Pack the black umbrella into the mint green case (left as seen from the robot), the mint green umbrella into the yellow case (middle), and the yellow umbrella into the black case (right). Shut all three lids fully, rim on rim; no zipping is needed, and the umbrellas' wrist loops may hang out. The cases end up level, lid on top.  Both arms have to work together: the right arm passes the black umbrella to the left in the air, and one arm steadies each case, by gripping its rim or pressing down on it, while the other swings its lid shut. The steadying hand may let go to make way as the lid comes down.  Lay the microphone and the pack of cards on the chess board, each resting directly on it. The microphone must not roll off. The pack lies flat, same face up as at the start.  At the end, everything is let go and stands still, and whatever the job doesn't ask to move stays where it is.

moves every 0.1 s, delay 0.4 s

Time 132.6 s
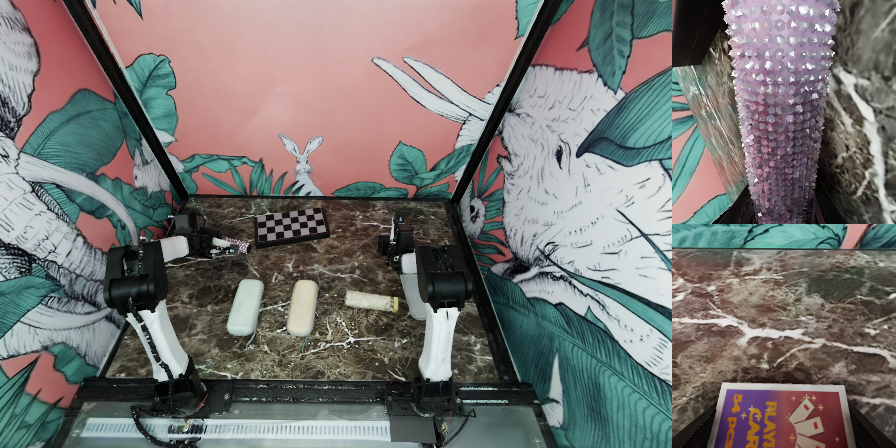C551 R553718417503559581600500496081 L392715409516577562479564426036

L501504499
L501504499
L502504499
L502504499
L501504499
L502504499
L502504499
L502504499
L501504499
L502504499
L502504499
L501504499
L501504499
L501504499
L502504499
L502504499
L501504499
L501504499
R498479500 L501482497
R497458501 L501461495
R484452505500499500490 L502453496498495499490
R470448514503497500490 L502446498499491499490
R464448522507497501490 L502445502501490499490
R460452523508498502490 L505454505501487499490
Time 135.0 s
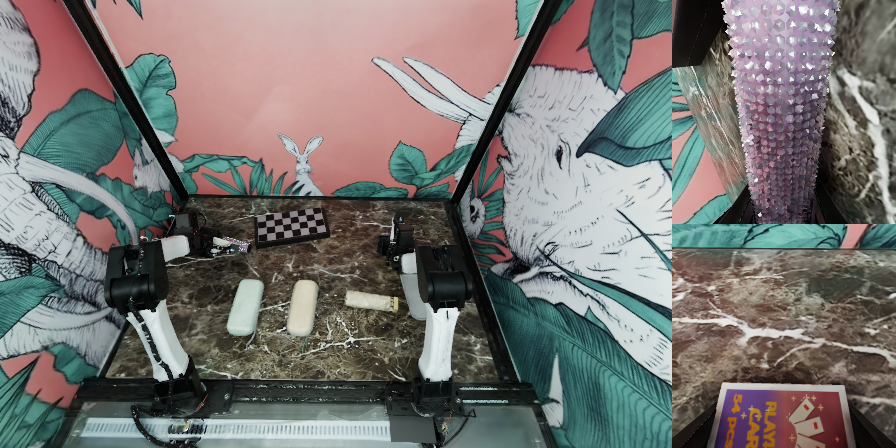C551 R553718416503560580600500496081 L392715409515578561479563425036

R463456523509499502490 L506465506499485499490
R462457526509500502490 L509471507498483499490
R474462523509501502490 L505474506500487499490
R472468523508501502490 L505478508500486499490
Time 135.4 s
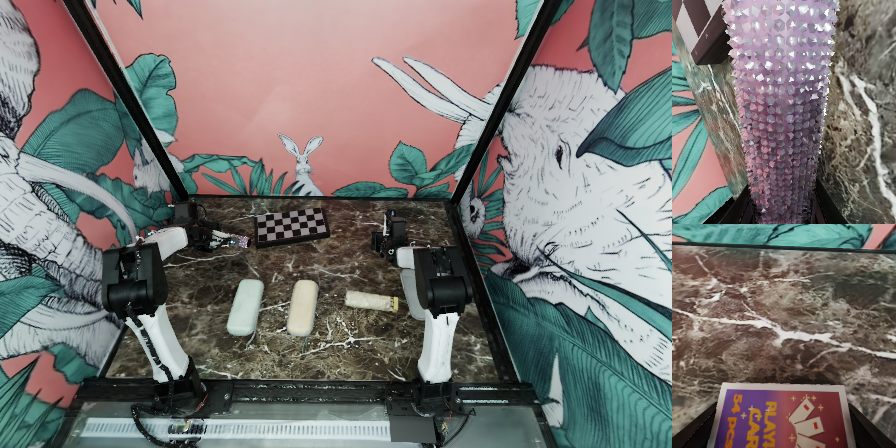C551 R544712416500565576600499501081 L394706409512581557485558420036

R471474521506501501490 L505483508499484499490
R463475523506500501490 L508483512498482499490
R470474520507500502490 L507487510499487499490
R469472520507500502490 L507489508498486499490
